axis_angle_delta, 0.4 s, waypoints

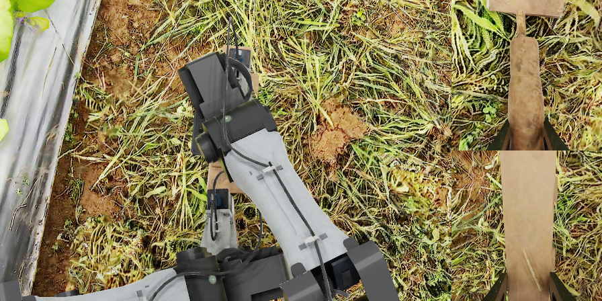R 305 -6 65, 26 4 -97, 3 -100 -4, 44. L 120 -26 30, 26 -8 -96, 14 -98 12, 32. Camera 61 -30 1044, 22 3 -98, 12 -99 0

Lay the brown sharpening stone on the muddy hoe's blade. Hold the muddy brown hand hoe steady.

right position: -0.8 -0.7 -3.2; rotation: -0.71 0.70 -0.03 3.7; gripper: 0.0
left rotation: 0.29 -0.01 -0.96 0.1; gripper: 1.8
